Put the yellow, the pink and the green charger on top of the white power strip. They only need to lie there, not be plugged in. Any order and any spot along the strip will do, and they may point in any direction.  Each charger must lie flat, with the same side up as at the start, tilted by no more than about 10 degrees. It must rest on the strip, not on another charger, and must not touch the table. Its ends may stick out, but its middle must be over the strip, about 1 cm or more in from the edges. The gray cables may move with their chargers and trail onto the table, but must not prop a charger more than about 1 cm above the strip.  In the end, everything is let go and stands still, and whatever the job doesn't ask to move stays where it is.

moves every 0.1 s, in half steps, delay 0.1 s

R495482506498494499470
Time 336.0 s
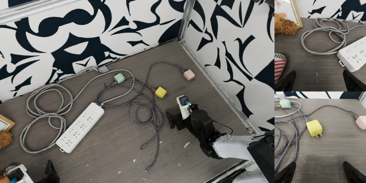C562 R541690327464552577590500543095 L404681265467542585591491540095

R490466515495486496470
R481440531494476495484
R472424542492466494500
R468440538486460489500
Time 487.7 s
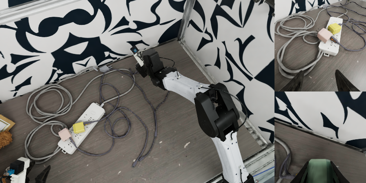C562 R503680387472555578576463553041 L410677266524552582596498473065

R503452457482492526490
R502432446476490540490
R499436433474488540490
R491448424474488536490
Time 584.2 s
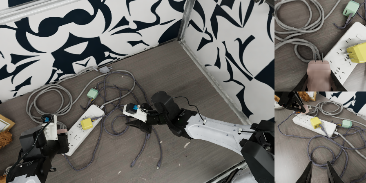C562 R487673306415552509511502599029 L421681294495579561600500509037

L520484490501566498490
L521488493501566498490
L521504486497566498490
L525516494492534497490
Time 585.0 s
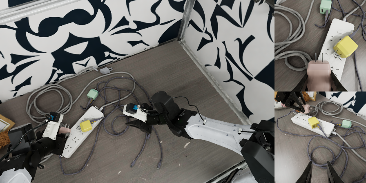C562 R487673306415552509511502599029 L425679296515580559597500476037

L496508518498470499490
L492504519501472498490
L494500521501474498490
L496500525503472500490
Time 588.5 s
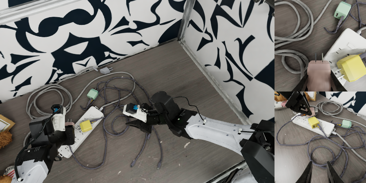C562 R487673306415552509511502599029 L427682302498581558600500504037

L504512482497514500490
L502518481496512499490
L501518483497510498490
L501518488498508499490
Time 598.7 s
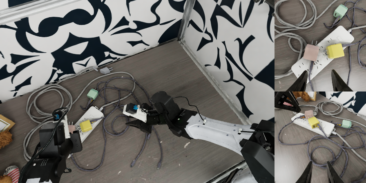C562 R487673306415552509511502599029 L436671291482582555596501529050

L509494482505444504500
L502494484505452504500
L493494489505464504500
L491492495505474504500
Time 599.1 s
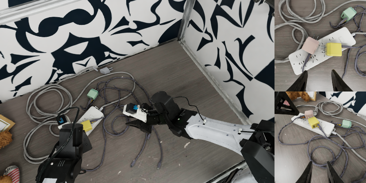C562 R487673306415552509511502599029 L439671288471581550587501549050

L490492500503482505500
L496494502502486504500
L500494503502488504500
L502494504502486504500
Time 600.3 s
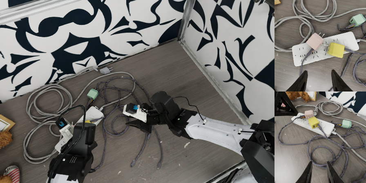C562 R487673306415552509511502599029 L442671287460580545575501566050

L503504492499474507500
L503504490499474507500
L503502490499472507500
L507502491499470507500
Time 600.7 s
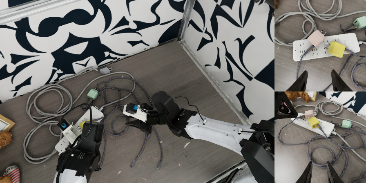C562 R487673306415552509511502599029 L444671287456580541568500573050

L507502491499474507500
L500504490498480509500
L493504489498486509500
L491502493498490509500
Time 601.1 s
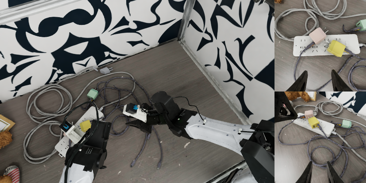C562 R487673306415552509511502599029 L446671286452580536560500580050

L492500497498494509500
L494500498498496509500
L496500499498496509500
L496500499498496509500
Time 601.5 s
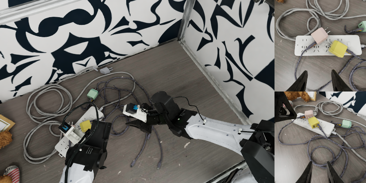C562 R487673306415552509511502599029 L445671285451580536559500581050

L496500499498498509500
L496500499498498509500
L496500499497498508500
L496500499497498508500
L496500499498498509500
L496500502498498509500
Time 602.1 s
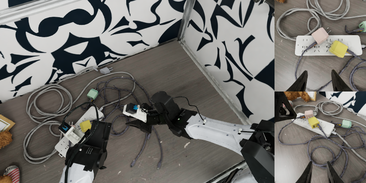C562 R487673306415552509511502599029 L445671285451579536559500581050

L496500502498498509500
L497500500498498509500
L497500500498498509500
L496500502498498509500
L497500500498498509500
L497502500498498509500
L497500500498498509500
L497502500498498506500
L497502500498498506500
L497502500498498506500
L493516499499498507500
L488532499499498507500
L482560496498498506500
L479576494497498508500
L482568496497500508500
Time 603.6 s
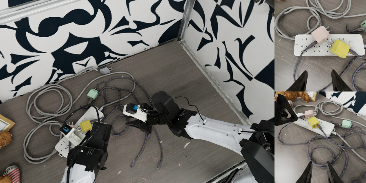C562 R487673306415552509511502599029 L445677284450579535559501581050

L482556504499500507500
L484544508
L484542508
L482540504
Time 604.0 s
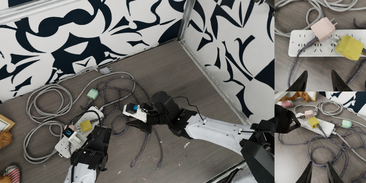C562 R487673306415552509511502599029 L443685285450579535558501581050

L484532500
L486526502
L487526500
L487530500496500505500
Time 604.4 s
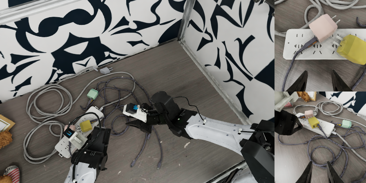C562 R487673306415552509511502599029 L442687286450579536558500581050

L487532497495500506500
L487532497495500506500
L489526494495500506500
L489520494496500505500
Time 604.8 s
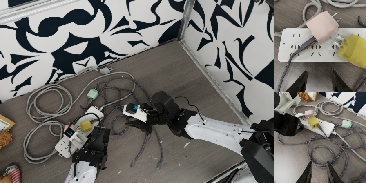C562 R487673306415552509511502599029 L442690287450578536558500581050

L491514493496500505500
L491514493493500505500
L491514493493500505500
L492514491493500505500
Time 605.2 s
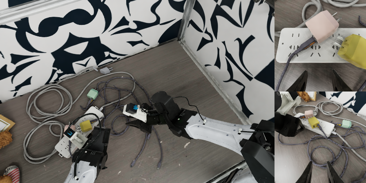C562 R487673306415552509511502599029 L442691287450578536558499581050

L492512491493500505500
L492512491493500505500
L491512493493500505500
L492512491493500505500
L491512493493500505500
L492512491493500505500
L492512491493500505500
L492512491493500505500
L492512491493500505500
L492512491493500505500
L492512491493500505500
L492508494496500505500
L494504495
L495502496
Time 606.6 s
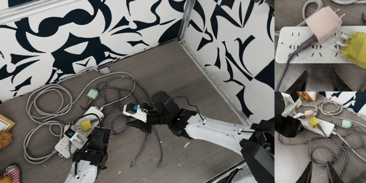C562 R487673306415552509511502599029 L441692286449579535558502581050

L495502496
L495502496
L495502496
L495502496
L497502498
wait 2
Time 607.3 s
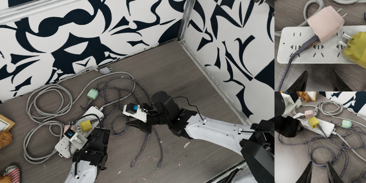C562 R487673306415552509511502599029 L441692286448578534558503581050

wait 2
L499500507
L499500512500504500500
L496500518
L496496522501506498500
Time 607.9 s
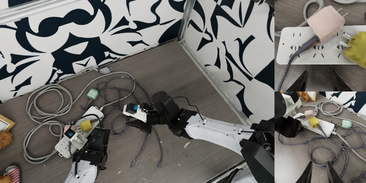C562 R487673306415552509511502599029 L440693286448578534559504581050

L499494527
L502490532504504498500
L507488536505502497500
L507490536504502495500
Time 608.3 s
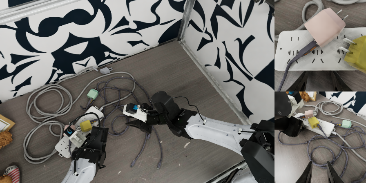C562 R487673306415552509511502599029 L439693288447578534560505580050

L506490528
L506490528
L506488528504502495500
L505488527504502495500
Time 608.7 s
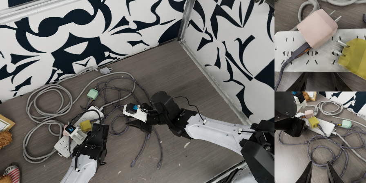C562 R487673306415552509511502599029 L439694290447578534560506580050

L503488522505502497500
L504488518505500497500
L504488518507500495500
L504488518507500495500
L504488518507500495500
L504488518507500495500
L504488518507500495500
L504490518505500497500
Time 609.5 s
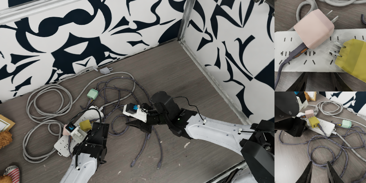C562 R487673306415552509511502599029 L439693291448578535560505580050

L502492514
L501496508
L500498503
L500498503
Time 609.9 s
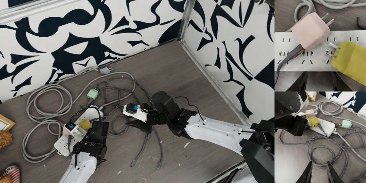C562 R487673306415552509511502599029 L440692293449578536561503580050

hold
hold
L500498503
L499498504
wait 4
R500500500500500500530 L509490495
R500500500500500500530 L518482486
R500500500500500500516 L522456479503514500500
L522434472504526501500
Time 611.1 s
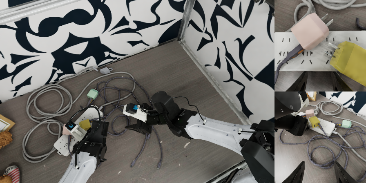C562 R487673306415552509511502599059 L440692293449578536561503580050

L522412469507542501500
L523406474507552501500
L520420480507554501500
L518438481504552501500
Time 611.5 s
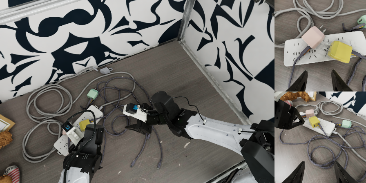C562 R487673306415552509511502599059 L441679290455576548573500569050

L509460482502544501500
L510470485502540501500
L510478487500536500500
L510482487500532500500
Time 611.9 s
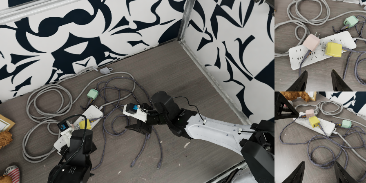C562 R487673306415552509511502599059 L440672288465574557585499553050

R488476496502496501500 L511484489501526498500
R476452491503490502500 L511488489503522500500
R463426489503486505500 L511490489504520498500
R454408484505482507500 L510492487502518497500
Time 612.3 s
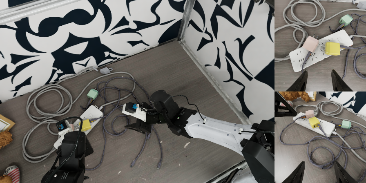C562 R485669307415551508510501599059 L440671287470574560589500545050

R459414475505480507500 L509490489502516497500
R455420470503480505500 L500486487505524497500
R451426469502478504500 L490484484507534498500
R455438473502482504500 L488486483507534498500
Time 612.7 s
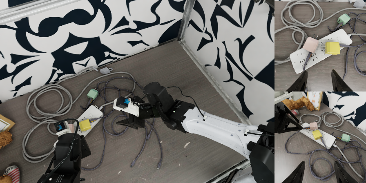C562 R478658306412548504503499600059 L438670287474574562592499540050

R446452475500480503500 L483486486508542499500
R437476476497480500500 L480492490511552499500
R446492481497482498500 L486496489510546500500
R439494477498482499500 L483496489511552499500
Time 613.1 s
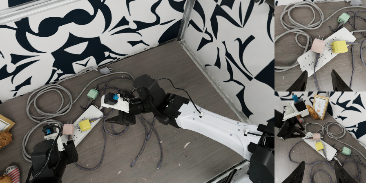C562 R468648304410544496494496600059 L427671283483573566596498527050

R432492480500482500500 L483494492513558500500
R440492483500484500500 L497490495514552498500
R435500482499484502500 L487496490513554500500
R435508482499484502500 L493504489511558499500
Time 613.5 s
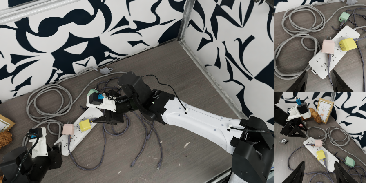C562 R458646303410543491487494599059 L419669282495570571600498509050

R443508486499486502500 L503508492510552497500
R444510484500486500500 L493506492510550497500
R450508483500486500500 L500496497512552497500
R449504488502486501500 L500492497512552497500
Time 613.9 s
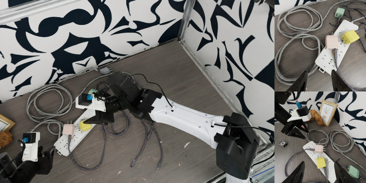C562 R450646303410542487483494598059 L413672280507569572600498493050

R464508484500490500500 L508494493510540497500
R472512483498490499500 L518496494507538495500
R477512484497492498500 L521496493507536495500
R473508489498492499500 L517496495506532492500
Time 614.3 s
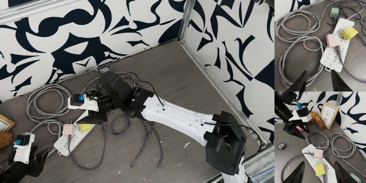C562 R445646302410541484479492598059 L409672280516567572598500478050

R476508489498492499500 L513498490506528492500
R478510486498492499500 L517498491505526491500
R478510486498492499500 L518496494506526492500
R478512486498492499500 L515496494506526492500
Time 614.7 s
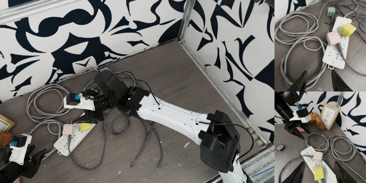C562 R442646303410540483478492597059 L406673279523566572595500469050

R480510487498492499500 L518496494505522491500
R486512486497494498500 L523496493505518491500
R491510485497494498500 L531494493503514490500
R493510487 L531494496503512490500
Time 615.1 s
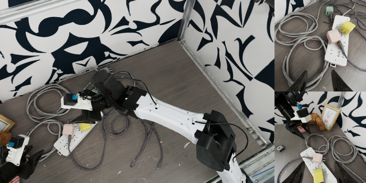C562 R440646302410540482477492597059 L404673279526565571593501464050

R493508487 L530494498503510490500
R493508487 L527492498503510490500
R493510489 L527492498503510490500
R493510489 L527492498503510490500
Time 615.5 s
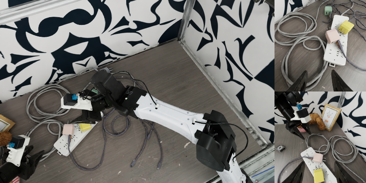C562 R440646302410540482476492597059 L405673279527566570593501463050

R493510489 L527494498503508490500
R493510489 L527494498503508490500
R493510489 L527494498503508490500
R493508489 L527494498503508490500
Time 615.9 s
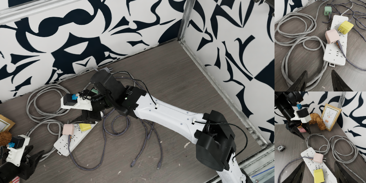C562 R440647302410540481476492597059 L405673279527566570593501463050

R497506490 L527494498503508490500
R498502493 L527494498503508490500
R498502496 L524496499502508491500
R498500496 L520498498502506494500
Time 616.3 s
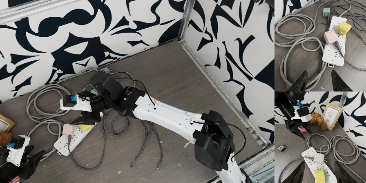C562 R439647301411541480475493597059 L406672279530564571592499462050

R498502496 L512500497
R498502496 L510500497
R498500496 L508500499
R498500496 L508502499
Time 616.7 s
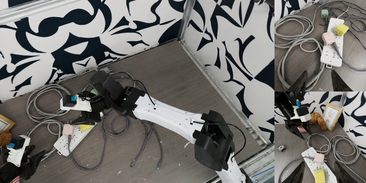C562 R439647301411541480475493597059 L407672279532563571592498461050

R498502496 L507502498
R498500496 L507502498
R498500496 L507502498
R498502496 L508502499
R498500496 L507502498
R498500496 L507502498
R498502496 L512516491493508502476
R498500496 L518532486489514504476
R498500496 L523550480483522509486
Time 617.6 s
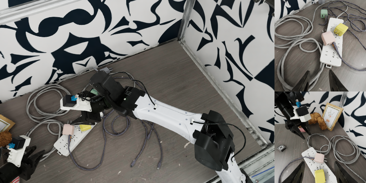C562 R439647301411541480475493597059 L407672278533564570591498459033

R498500496 L527562478479528511500
R498500496 L528564481478530516500
R498500496 L526566483478528516500
R498502496 L521562489483520512500
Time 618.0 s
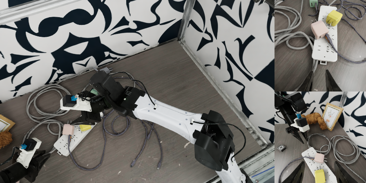C562 R439647301411541480475493597059 L412681276539570560585497448027

L518556496490512510500
L510546503494506508500
L508542506495502506500
L508534506496500505500
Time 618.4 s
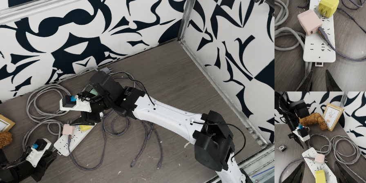C562 R439647301411540479474493596059 L415687276541574554581497442027

L509528505495498503500
L509520505495498503500
L511518506493496502500
L511518506494496501500
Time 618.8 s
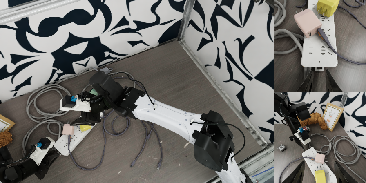C562 R439648301411541479474493596059 L416689278541574554580499440027

L508518506493496499500
L508518506493496499500
L508516506493496499500
L510516510493496502500
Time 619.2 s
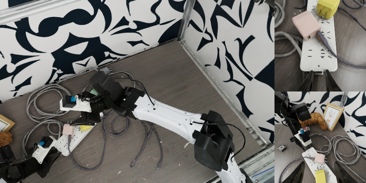C562 R439648301411541479474493596059 L417689279541574554581498441027

L513516513493498502500
L510516510493498502500
L505516507493498502500
L503518502493496502500
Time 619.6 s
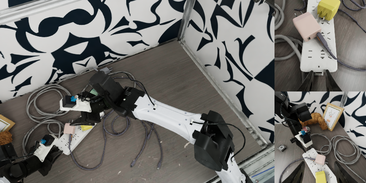C562 R439648301411541479474493596059 L418689281541574554581498441027

L502518501493496502500
L502518501493496502500
L502518501493498502500
L502518501495498503500
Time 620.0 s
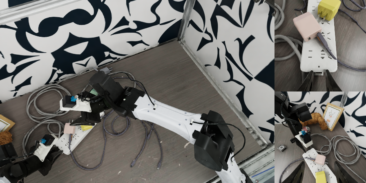C562 R439648301411541479474493596059 L419689281541574554581498441027

L502518501495498503500
L502518501495498503500
L502518501495498503500
L502518501493498502500
L501518498493498502500
L501518498493498502500
L501518498493498502500
R505506519500508497500 L500498497493498502500
R512514537499516494500 L499476494493498502500
R519524563497526490500 L499458494
R526536587494534488500 L498442496497498500500
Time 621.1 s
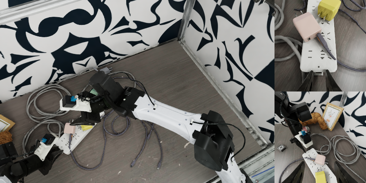C562 R439648302411541481476493597059 L419688281541575552581497441027

R525536581494532488500 L497444495
R531542590493536487500 L500434500511494496500
R531546593491538485500 L505426504519492489500
R528540575493534487500 L506434505520492488500
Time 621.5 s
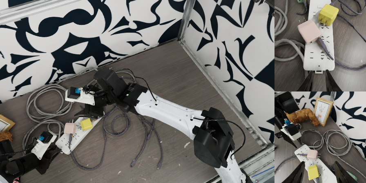C562 R442651312411545492489495599059 L419682282541574554581498442027

R529546583493536487500 L509432507524492483500
R529546589491540485500 L507432511528492481500
R526540577493534487500 L505440509524492483500
R524544583493538487500 L506430512526492483500
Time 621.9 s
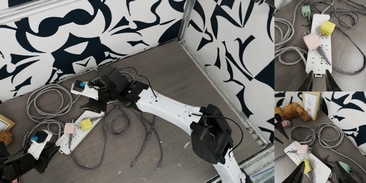C562 R445657321413549502501498600059 L420677283543566561583497444027

R520542587494540488500 L506422515530492481500
R518530575495536491500 L507432511528494484500
R518538575495538491500 L502444507521496489500
R516540571494536488500 L499460504513498493500
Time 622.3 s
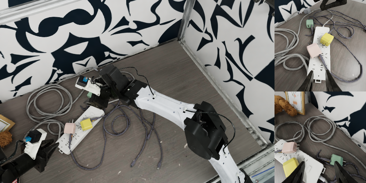C562 R446664329417554512515500599059 L421670285546556569584497447027

R514540570496536489500 L500470500508498496500
R514526557496528492500 L497474498507498498500
R517524549496526492500 L497476498506498499500
R516518548497526495500 L498476496506498499500
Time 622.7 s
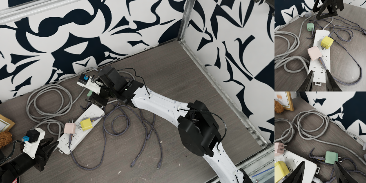C562 R446672335422559521526501597059 L421669286547554570585496447027

R514516547498524496500 L498476496506498499500
R515520542498522496500 L498476496506498499500
R515516540498520496500 L498476496507498501500
R512512540498520496500 L498476496507498501500
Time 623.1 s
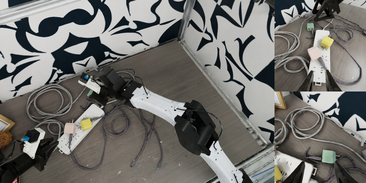C562 R446675338425561525532501595059 L421668286546554570585496447027

R512506540500518497500 L498478496506498499500
R513508538500518497500 L498484496
R515510532498516496500 L498486496
R515508530498516496500 L498486496
